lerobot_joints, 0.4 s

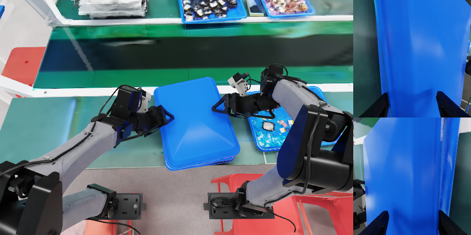R joints -13 98 62 -52 -44 -17, 313 -164 82, 17 69 -71, 13 -73 -67, 67. L joints -19 77 36 -12 30 -45, 271 38 75, 32 -63 -70, 14 -70 70, 66. Camera -5 1 704, 42 -1 -91, -1 -100 1
{"right_j1.pos": -13.3, "right_j2.pos": 97.8, "right_j3.pos": 61.6, "right_j4.pos": -52.4, "right_j5.pos": -44.2, "right_j6.pos": -16.8, "right_grip.pos": 73, "left_j1.pos": -18.9, "left_j2.pos": 77.1, "left_j3.pos": 35.9, "left_j4.pos": -12.1, "left_j5.pos": 30.4, "left_j6.pos": -45.0, "left_grip.pos": 72}

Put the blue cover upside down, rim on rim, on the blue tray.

{"right_j1.pos": -13.7, "right_j2.pos": 99.2, "right_j3.pos": 61.1, "right_j4.pos": -53.5, "right_j5.pos": -45.5, "right_j6.pos": -16.7, "right_grip.pos": 72, "left_j1.pos": -19.2, "left_j2.pos": 77.0, "left_j3.pos": 35.2, "left_j4.pos": -9.8, "left_j5.pos": 29.0, "left_j6.pos": -45.2, "left_grip.pos": 71}
